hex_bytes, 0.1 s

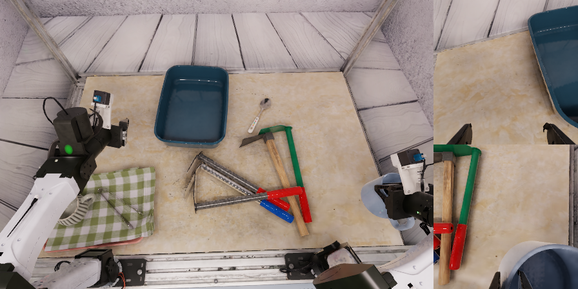R 420 588 180, -11 79 60, 99 2 16, 15. L -293 600 387, 6 53 85, 98 14 -15, 69. Camera 796, 1 89 46, 100 -1 0

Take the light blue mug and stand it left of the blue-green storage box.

84675C83086780577BFFF85E84B7D979D7E7845550
